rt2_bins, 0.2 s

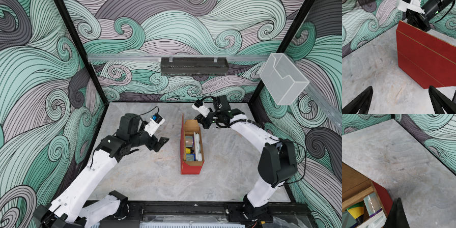R 415 -68 210, 40 64 -65, 85 -53 0, 0. L 269 123 283, 56 -60 -56, -73 -68 0, 90. Camera -122 68 884, 65 1 -76, 1 -100 0

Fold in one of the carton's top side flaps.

0 116 128 129 128 128 128 255 128 128 128 128 128 128 9
